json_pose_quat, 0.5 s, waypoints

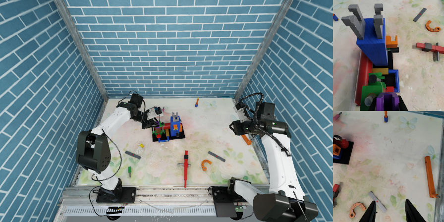R 275 -320 260, 59 14 -80, 24 -97 0, 37. L 340 95 190, 10 -71 -70, -99 -13 0, 24. Camera -123 35 861, 64 0 -77, 0 -100 -1
{"right": {"position": [0.275, -0.320, 0.260], "rotation": [0.037, -0.941, -0.114, -0.318], "gripper": 0.037}, "left": {"position": [0.340, 0.095, 0.190], "rotation": [0.254, 0.692, -0.609, 0.292], "gripper": 0.024}}

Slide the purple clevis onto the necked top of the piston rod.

{"left": {"position": [0.345, 0.094, 0.191], "rotation": [0.254, 0.692, -0.609, 0.293], "gripper": 0.000}}
